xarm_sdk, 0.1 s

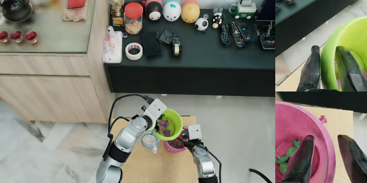R 387 -181 253, 77 9 -63, 10 -100 -2, 29. L 418 -51 429, 56 -54 -63, -74 -67 -9, 18. Camera 59 32 1295, 46 -1 -89, -5 -100 -2
right.set_servo_cartesian([386.9, -181.3, 253.2, -178.6, -51.2, 4.5])
right.set_gripper_position(344)
left.set_servo_cartesian([418.0, -51.0, 429.3, -171.8, -50.7, -54.4])
left.set_gripper_position(220)

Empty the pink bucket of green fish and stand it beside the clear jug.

right.set_servo_cartesian([387.7, -179.7, 253.2, -179.5, -51.1, 5.6])
right.set_gripper_position(0)
left.set_servo_cartesian([419.7, -49.2, 430.2, -171.9, -50.9, -54.1])
left.set_gripper_position(0)
